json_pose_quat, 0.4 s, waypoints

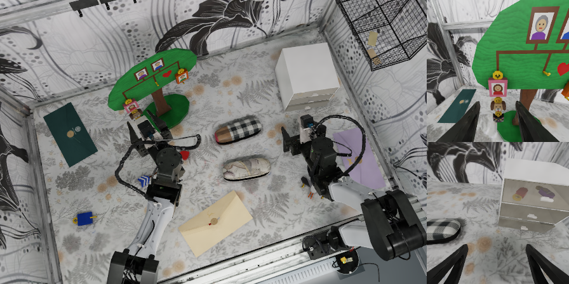R 372 -303 80, 90 -6 -43, -4 -100 6, 92. L 482 165 247, 96 27 -3, 27 -96 -1, 56. Camera 116 69 1112, 27 -9 -96, -31 -95 0
{"right": {"position": [0.372, -0.303, 0.080], "rotation": [0.035, 0.844, 0.001, 0.535], "gripper": 0.092}, "left": {"position": [0.482, 0.165, 0.247], "rotation": [0.099, -0.710, -0.092, -0.691], "gripper": 0.056}}

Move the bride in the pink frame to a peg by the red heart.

{"left": {"position": [0.489, 0.166, 0.249], "rotation": [0.100, -0.711, -0.087, -0.691]}}
